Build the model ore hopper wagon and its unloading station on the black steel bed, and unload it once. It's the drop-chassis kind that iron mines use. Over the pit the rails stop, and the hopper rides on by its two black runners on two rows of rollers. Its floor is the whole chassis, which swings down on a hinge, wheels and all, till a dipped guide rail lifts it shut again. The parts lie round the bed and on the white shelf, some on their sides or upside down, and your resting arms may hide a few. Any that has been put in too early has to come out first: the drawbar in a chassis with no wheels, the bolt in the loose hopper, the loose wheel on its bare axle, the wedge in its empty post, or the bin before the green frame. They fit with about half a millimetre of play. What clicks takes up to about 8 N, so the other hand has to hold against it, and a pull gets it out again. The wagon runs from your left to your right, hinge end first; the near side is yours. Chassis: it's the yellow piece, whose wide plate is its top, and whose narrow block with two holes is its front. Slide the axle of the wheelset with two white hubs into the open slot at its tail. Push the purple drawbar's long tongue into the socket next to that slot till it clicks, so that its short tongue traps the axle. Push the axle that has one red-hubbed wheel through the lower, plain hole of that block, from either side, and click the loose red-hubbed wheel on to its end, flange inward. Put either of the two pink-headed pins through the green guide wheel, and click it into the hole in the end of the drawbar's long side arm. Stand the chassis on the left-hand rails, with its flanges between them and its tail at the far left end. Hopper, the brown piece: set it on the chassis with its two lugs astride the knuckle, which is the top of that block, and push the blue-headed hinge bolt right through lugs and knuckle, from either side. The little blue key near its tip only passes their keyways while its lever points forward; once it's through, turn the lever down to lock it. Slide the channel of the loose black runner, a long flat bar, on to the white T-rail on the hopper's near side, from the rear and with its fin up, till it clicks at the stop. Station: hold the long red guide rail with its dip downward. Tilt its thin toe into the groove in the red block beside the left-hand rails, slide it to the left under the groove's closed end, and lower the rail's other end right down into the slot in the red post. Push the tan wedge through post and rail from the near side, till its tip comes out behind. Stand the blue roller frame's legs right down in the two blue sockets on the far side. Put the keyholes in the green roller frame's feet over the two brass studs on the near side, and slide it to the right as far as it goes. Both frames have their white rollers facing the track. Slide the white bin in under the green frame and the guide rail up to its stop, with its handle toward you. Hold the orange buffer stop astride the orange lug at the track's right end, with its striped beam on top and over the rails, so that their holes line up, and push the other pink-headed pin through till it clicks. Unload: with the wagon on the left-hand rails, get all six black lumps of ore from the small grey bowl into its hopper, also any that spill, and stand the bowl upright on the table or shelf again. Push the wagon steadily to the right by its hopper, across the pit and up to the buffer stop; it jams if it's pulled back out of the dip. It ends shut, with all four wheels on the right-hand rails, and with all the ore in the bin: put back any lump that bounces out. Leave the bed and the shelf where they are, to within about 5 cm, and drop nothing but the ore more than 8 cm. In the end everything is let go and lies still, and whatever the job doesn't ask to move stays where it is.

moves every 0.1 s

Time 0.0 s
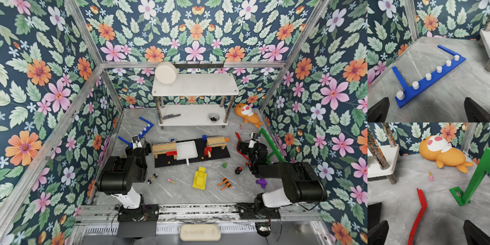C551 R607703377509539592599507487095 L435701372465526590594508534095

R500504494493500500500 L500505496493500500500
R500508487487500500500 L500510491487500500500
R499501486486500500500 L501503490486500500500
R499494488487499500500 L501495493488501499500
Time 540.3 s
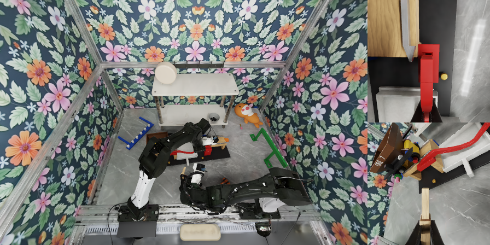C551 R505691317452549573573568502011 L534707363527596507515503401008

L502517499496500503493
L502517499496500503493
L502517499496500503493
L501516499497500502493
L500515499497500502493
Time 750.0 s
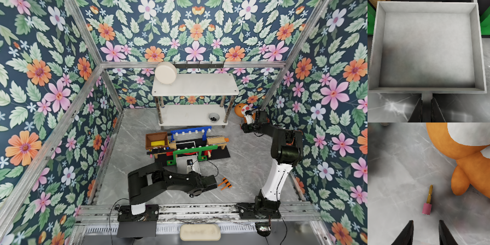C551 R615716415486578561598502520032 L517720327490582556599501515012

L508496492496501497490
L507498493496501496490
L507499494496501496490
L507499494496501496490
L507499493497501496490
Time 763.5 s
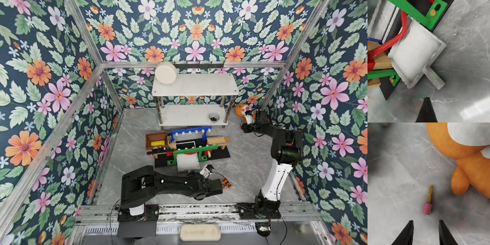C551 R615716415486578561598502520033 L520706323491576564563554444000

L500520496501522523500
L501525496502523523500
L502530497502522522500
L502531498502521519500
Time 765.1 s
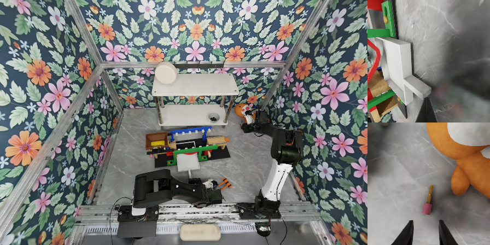C551 R615716415486578561598502520033 L521719320491572569515570430000

L492511498500501505500
L492511498500501505500
L493510499499501504500
L495507499499501503500
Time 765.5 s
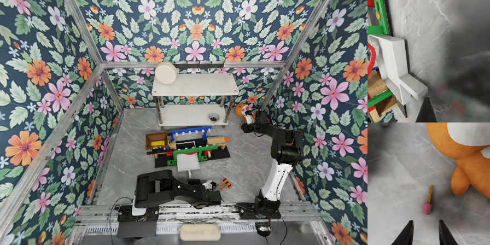C551 R615716415486578561598502520033 L520721320489571569512570430000

L498503500
hold
hold
hold
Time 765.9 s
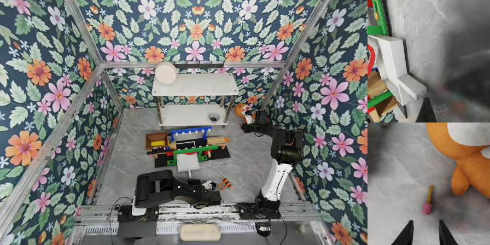C551 R615716415486578561598502520033 L520721320489571569511570430000

hold
L502501506500500499500
L505501511500501498500
L504500515
L502500517
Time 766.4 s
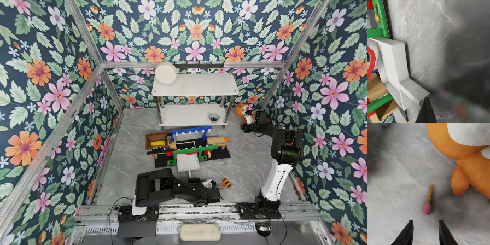C551 R615716415486578561598502520033 L520722322490571569511570429000

L501499517
L501498516
L501497516
L502496516
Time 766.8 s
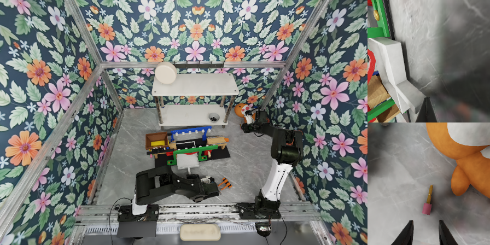C551 R615716415486578561598502520033 L518723327489571569510570429000

L502495516
L503494516
L503494516500501497500
L504493516500501496500
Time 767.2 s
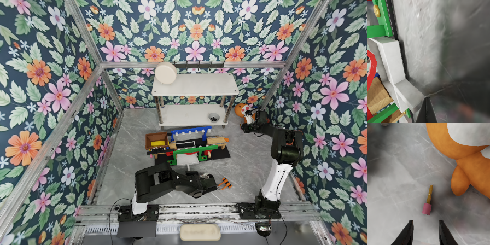C551 R615716415486578561598502520033 L517724332488571569508570430000

L504493516499501496500
L503493516499501496500
L504493515499501496500
L505493515500501495500
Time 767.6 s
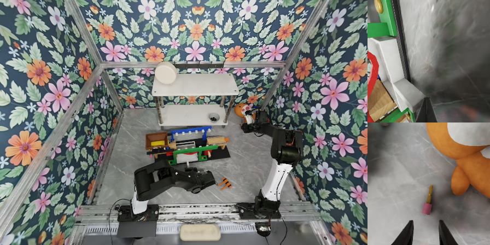C551 R615716415486578561598502520033 L515724337487571569508570429000

L504492515500500495500
L502493515499499496500
L502492513500499495500
L504492511500500495500
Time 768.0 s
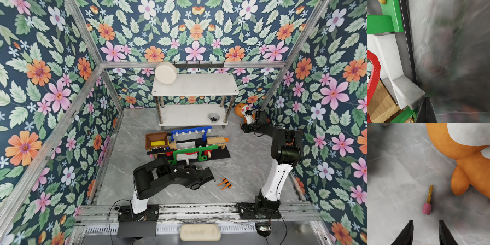C551 R615716415486578561598502520033 L513724341485571569508570429000

L507491509501500494500
L507491508501500494500
L507491506501500494500
L507491505501500494500
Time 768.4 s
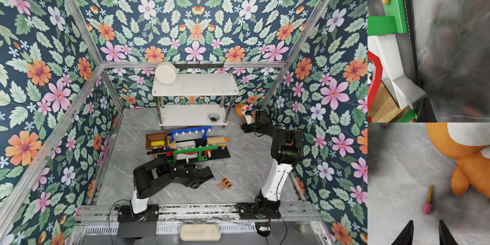C551 R615716415486578561598502520033 L513724342485571569507570429000

L506492499500499495500
L505493495500499495500
L504493491500498495500
L503493491499498496500
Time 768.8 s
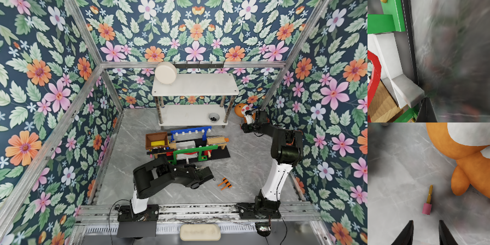C551 R615716415486578561598502520033 L513724341485571569507570429000

L505493491500498495500
L507492492500499495500
L509492493500500494500
L510492493500500494500
